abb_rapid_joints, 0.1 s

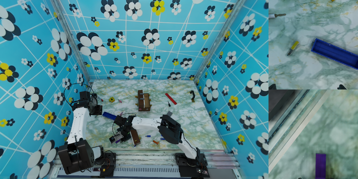R joints 69 132 99 -43 -24 -57, 119 184 15, -30 39 -87, 80 60 0, 31. L joints 15 71 60 -55 7 13, 283 360 160, 41 -1 -91, 0 -100 1, 74. Camera -118 69 883, 64 1 -77, 1 -100 -1
T_ROB_R: MoveAbsJ [68.7,131.9,99.4,-42.5,-24.4,-57.0], vmax, fine, tool0;
T_ROB_R: g_MoveTo 31.1;
T_ROB_L: MoveAbsJ [14.6,71.0,60.1,-55.2,6.8,13.2], vmax, fine, tool0;
T_ROB_L: g_MoveTo 73.9;

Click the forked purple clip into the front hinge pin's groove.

T_ROB_R: MoveAbsJ [68.7,132.1,99.2,-41.3,-24.7,-56.1], vmax, fine, tool0;
T_ROB_L: MoveAbsJ [14.7,70.9,60.1,-55.1,6.7,13.5], vmax, fine, tool0;
T_ROB_L: g_MoveTo 74.6;
